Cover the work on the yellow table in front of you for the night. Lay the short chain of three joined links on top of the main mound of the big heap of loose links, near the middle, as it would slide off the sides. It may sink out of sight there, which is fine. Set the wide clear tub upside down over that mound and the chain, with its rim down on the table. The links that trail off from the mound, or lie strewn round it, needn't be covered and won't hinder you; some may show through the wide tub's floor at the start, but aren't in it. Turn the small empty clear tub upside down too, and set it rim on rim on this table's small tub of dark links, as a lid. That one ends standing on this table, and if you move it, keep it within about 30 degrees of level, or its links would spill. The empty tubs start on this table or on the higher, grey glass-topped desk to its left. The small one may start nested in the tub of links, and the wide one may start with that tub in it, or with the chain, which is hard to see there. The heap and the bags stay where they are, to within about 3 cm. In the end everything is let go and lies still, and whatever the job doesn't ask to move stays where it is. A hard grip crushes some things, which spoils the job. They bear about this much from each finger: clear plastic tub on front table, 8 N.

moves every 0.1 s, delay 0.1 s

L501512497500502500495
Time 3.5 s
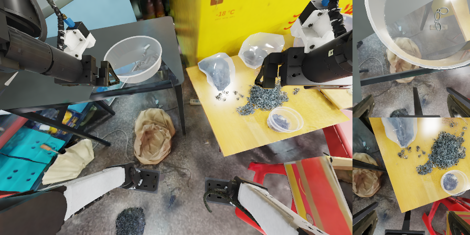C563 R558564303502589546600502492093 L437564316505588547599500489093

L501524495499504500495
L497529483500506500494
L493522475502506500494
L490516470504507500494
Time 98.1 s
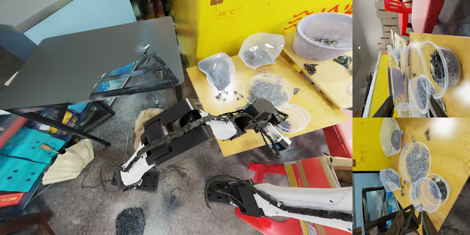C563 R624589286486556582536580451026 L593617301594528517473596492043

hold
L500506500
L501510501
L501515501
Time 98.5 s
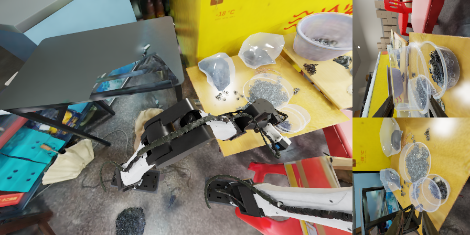C563 R624589286486556582536580451026 L593618301594528517473596492043

L501515501500501500500
L501511501
L502504501
L503502501
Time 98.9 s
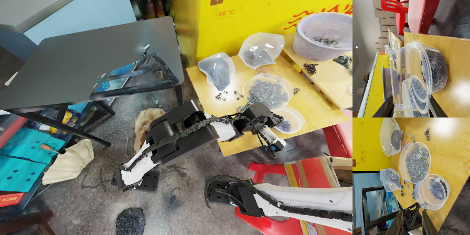C563 R624589286486556582536580451026 L593624301594530517471595491043

L504502501
L504501501
L505501501
L506501501
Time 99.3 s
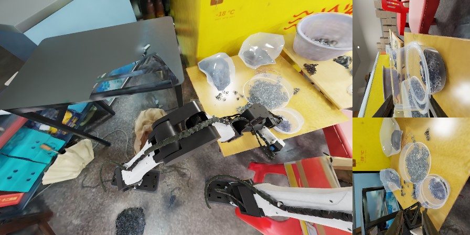C563 R624589286486556582536580451026 L593624301594528517473596492043

L506501501
L505501501
L504501500
L503501500
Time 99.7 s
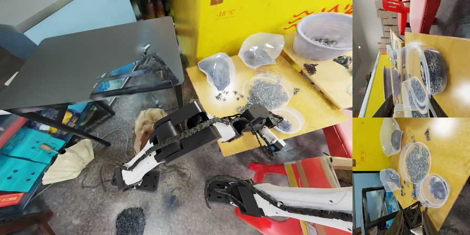C563 R624589286486556582536580451026 L594624301595527517474596492043

L503501500
L503501500
L503501500
hold
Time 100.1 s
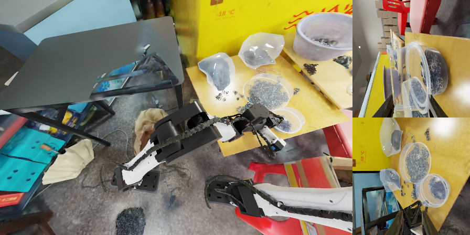C563 R624589286486556582536580451026 L595624302595528517473596492043

hold
hold
hold
hold
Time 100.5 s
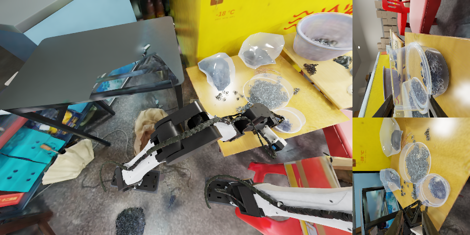C563 R624589286486556582536580451026 L595624302595528516473596492043

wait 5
L499501500501500500526
L499501500501500500526
L500500500501500499515
L500497501
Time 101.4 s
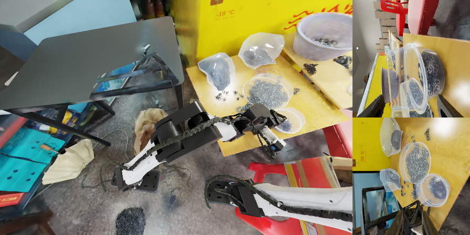C563 R624589286486556582536580451026 L595626301594530516472595491068

L500496501
L500495501
L500495501
L500496501
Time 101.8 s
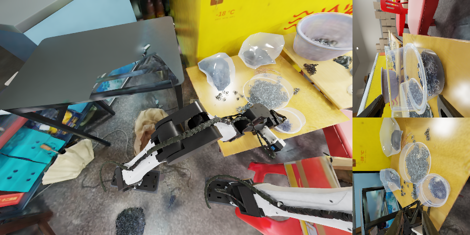C563 R624589286486556582536580451026 L595625301595529516472596492068

L500498501
L499499500
hold
hold
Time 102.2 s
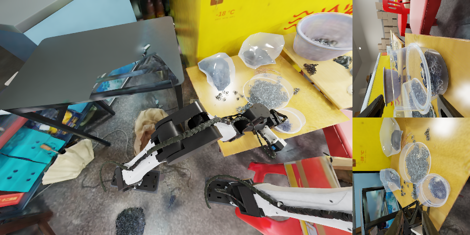C563 R624589286486556582536580451026 L595625301595528516473596492068

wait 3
L497497500
L493496499
L488492499
L484484499
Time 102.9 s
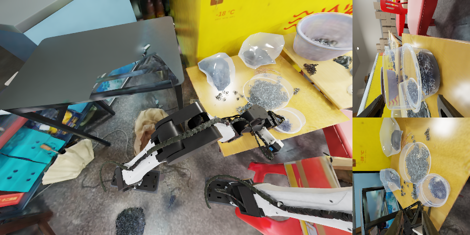C563 R624589286486556582536580451026 L593628300594529516472596492068

L479474498
L476466496
L479459499502500496500
L483457502502500494500
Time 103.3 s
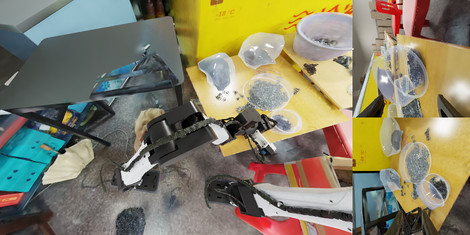C563 R624589286486556582536580451026 L585627297593533515468594491068

L489464503502500494500
L491473503502500496500
L495480502501500497500
L497481502501500497500
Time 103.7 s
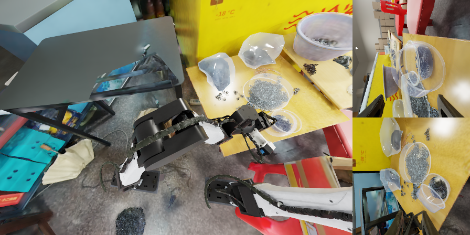C563 R624589286486556582536580451026 L582622298594531516470595491068

L499480503501500497500
L499480503501500496500
L500479503501500496500
L500479503501500496500
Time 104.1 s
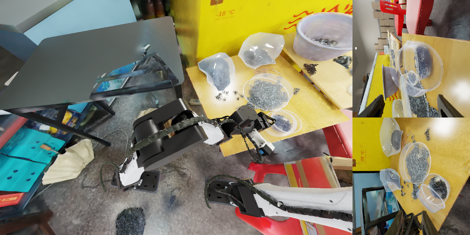C563 R624589286486556582536580451026 L582622297594531516470595491068

L500481503501500497500
L500488502
L500497501
L500503500
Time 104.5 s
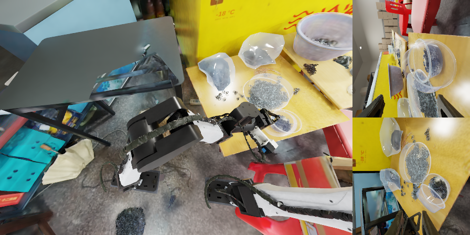C563 R624589286486556582536580451026 L582616298595527516474596493068

L500504500
L500504500
L500504500
L500504500
L500503500
L500503500
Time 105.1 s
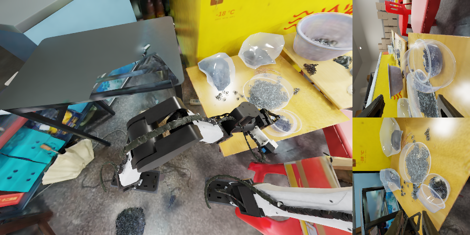C563 R624589286486556582536580451026 L582616298595528516473596492068

L501502500
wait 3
L491493503500499499500
L481484506501497499500
L471475509501495499500
L465464511501494498500
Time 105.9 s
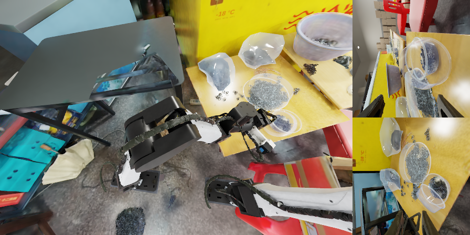C563 R624589286486556582536580451026 L576615300594529518472596491068

L466459511502493497500
R496502501498501497540 L465464511502493497500
R492504501497502495540 L464471510501492499500
R488505501496503493540 L464477510500492500500
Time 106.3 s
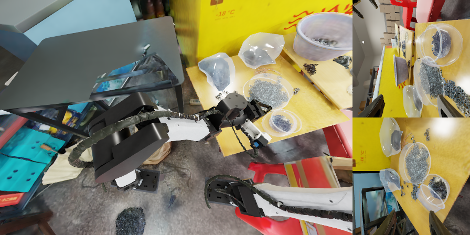C563 R624590286487556582536579451065 L567603303594525523476597492068

R484502501494504489529 L463476511500492501500
R483501503492505484519 L463474511500492500500
R483503504491505483505 L463475511500492500500
R486505504491506482500 L463476510500492501500
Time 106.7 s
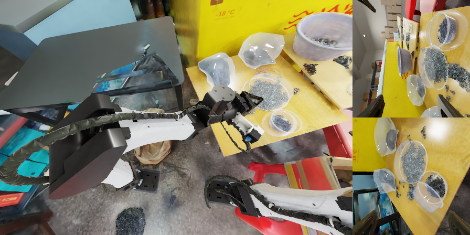C563 R616592287497562578543572445093 L555591307592523531479597492068

R489507503491507482500 L463478510499492501500
R490508502491508482500 L463480509499492502500
R490507502491508482500 L462480509499492502500
R491506502491509481500 L462481509499492502500
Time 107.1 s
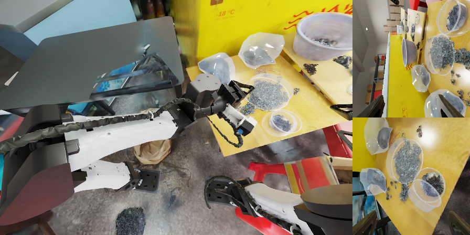C563 R610594288507567574549562439093 L546582310591521537481598491068

R492506502491509481500 L463483509499492502500
R493507502491510481500 L463484509498492502500
R494506501491510481500 L463485508498492502500
R495506500492511481500 L464485507498493502500
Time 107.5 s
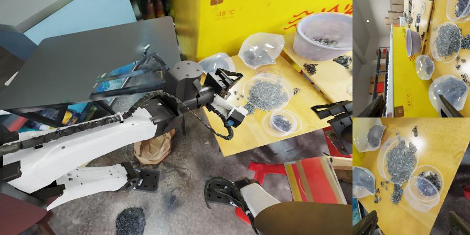C563 R603597289520572567556548432093 L535573313587519544483598491068

R492507500491512478500 L466485507498494502500
R489509501490513476500 L468485506498494502500
R488509501489514474500 L476487504498496502500
R491508500489515473500 L483487502
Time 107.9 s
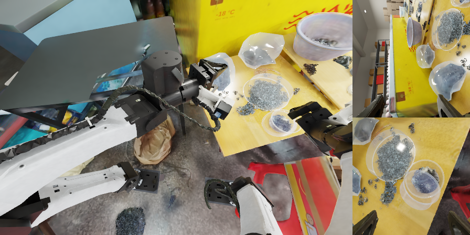C563 R593602292534574559562529427093 L524568317583521551483598488068

R495508498490517472500 L491490500
R496509497490519472500 L496494499
R497508496491520471500 L499496498
R498507496492520470500 L499494498
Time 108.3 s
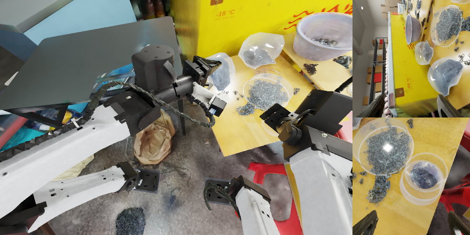C563 R584609295552572547564504423093 L522567317583523551481597486068

R507510495496519475500 L499492498
R513512493500517480500 L499492499
R517509493503515484500 L499492499
R514504497505512487500 L499493499
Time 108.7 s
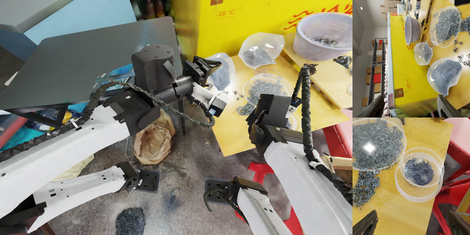C563 R583617293568566534555485418093 L522566317583522551482597487068

R511501501506508490500 L500496500
R509500501507507492500
R508500500506506493500
R508500500506505494500
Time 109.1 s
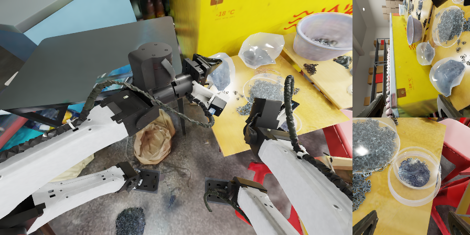C563 R584620294571563533553484417093 L522565316583521551482598488068

R507500499505505495500
R507500498505505495500
R507502498504504495500
R506500497503504495500
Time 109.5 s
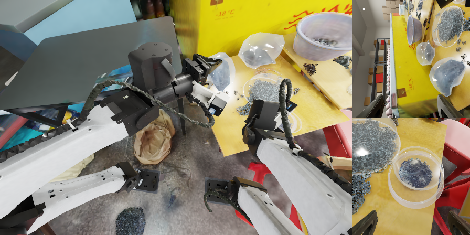C563 R585622295571562534553485416093 L522565316583521551482598488068

R506498497503504495500
R505495498503504495500
R505495497503504495500
R505495496502504496500
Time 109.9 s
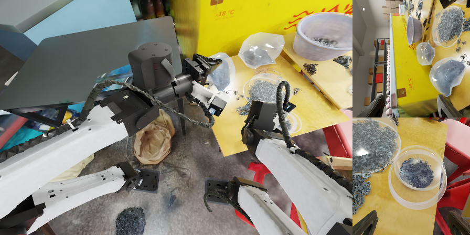C563 R585622295571562534553485416093 L522565316583521551482598488068

R506495495502504496500
R505496496502504496500
R503496497502503497500
R502496498502502498500
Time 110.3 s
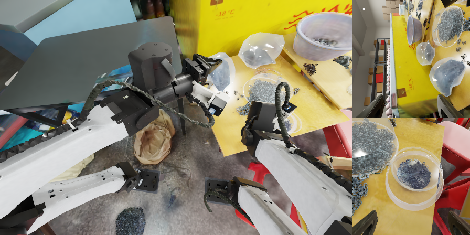C563 R586622294574559532550484415093 L522565316583521551482598488068

R501497499
hold
hold
hold
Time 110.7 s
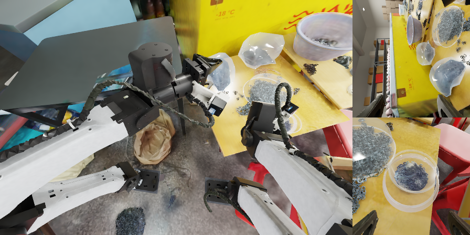C563 R586621294575558532549485414093 L522565317583522551482598488068

hold
hold
R502505501
R504510502
R506515504500499502500
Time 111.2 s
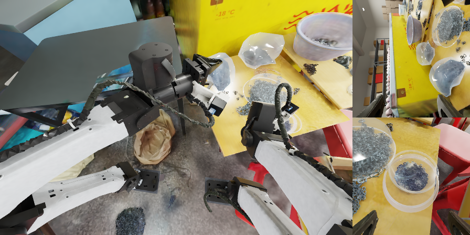C563 R587621294575557533548486414093 L522565317583522551482598488068

R506517505
R505515507501498502500
R503511509501497502500
R504508510501497501500
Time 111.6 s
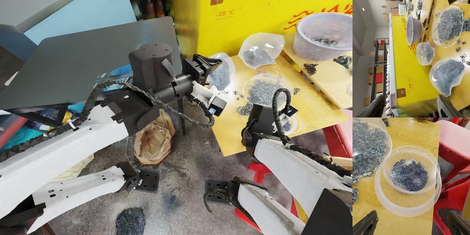C563 R589626294575558531547486413093 L522565317583522551482598488068

R505506510501497501500
R504505509500497501500
R504505508500497501500
R504504508500497501500
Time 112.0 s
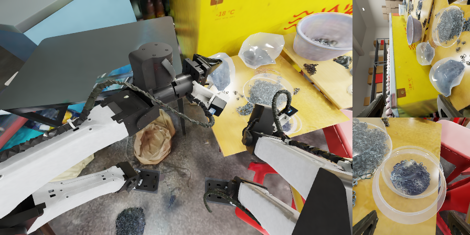C563 R590627295575558532547487413093 L522565317583522551482598488068

R503503507500497501500
R502503507499497501500
R500502507499497502500
R500503506499497502500
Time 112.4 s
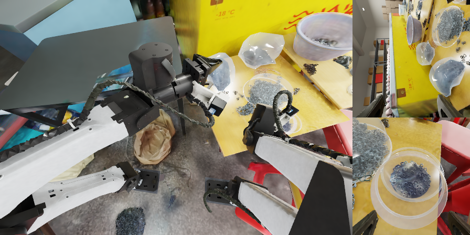C563 R591628295575558532547487413093 L522565317583522551482598488068

R500502506499497502500
R500501506499497501500
R500500506
R500499505
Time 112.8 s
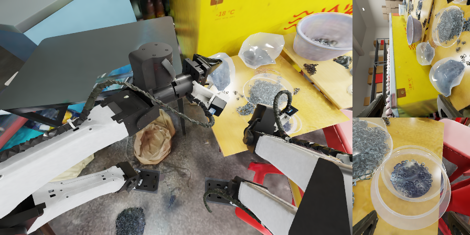C563 R591628296574559532549487414093 L522565317583522551482598488068

R500499503
hold
hold
hold
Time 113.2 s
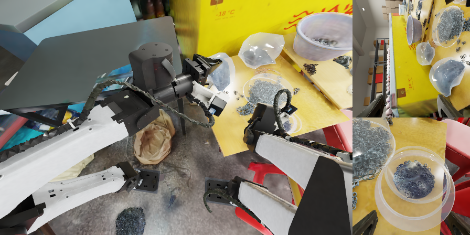C563 R591628297573559533550487414093 L522565317583522551482598488068

R502500500
R503500499
R503500499
hold
hold
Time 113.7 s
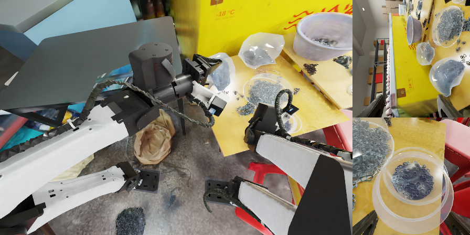C563 R592628297574559533549487414093 L522565317583522551482598488068

hold
hold
R499500500500500500495
R499500500500500500495
hold
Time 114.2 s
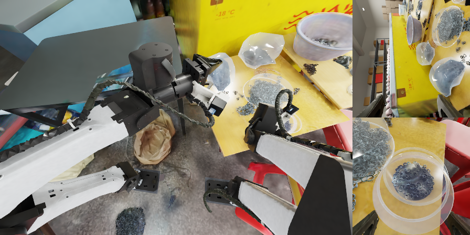C563 R592628297574559533549487414089 L522565317583522551482598488068

hold
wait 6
R500500499500500500505
R501500499500500500505
hold
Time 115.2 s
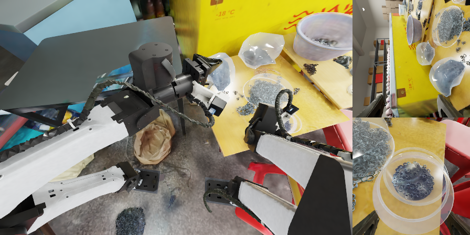C563 R592628297574559533549487414093 L522565317583522551482598488068

hold
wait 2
R499500500500500500494
R500500500500500500494
hold
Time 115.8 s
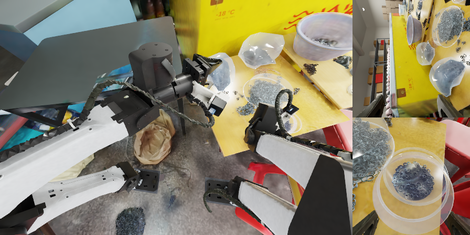C563 R592628297574559533549487414088 L522565317583522551482598488068

hold
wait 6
R500500500500500500506
R499500500500500500506
R500500500
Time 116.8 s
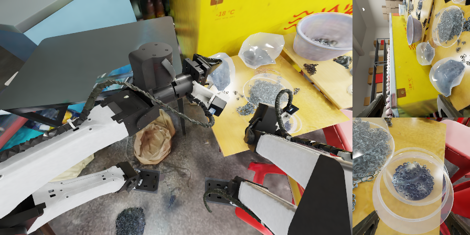C563 R592628297574559533549487414093 L522565317583522551482598488068

R500500500
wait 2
R499500500500500500493
R500500499500500500493
R500500499500500500495
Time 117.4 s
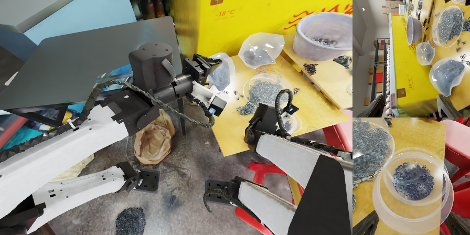C563 R592628297574559533549487414087 L522565317583522551482598488068

hold
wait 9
R500501500500500500506
R500501500500500500506
hold
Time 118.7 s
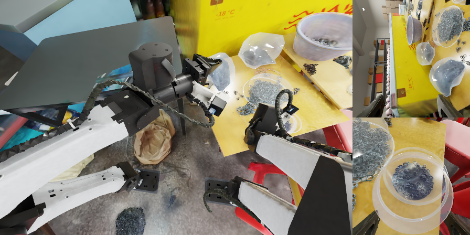C563 R592628297574559533549487414092 L522565317583522551482598488068

hold
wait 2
R500500501500500500493
R500500500500500500493
hold
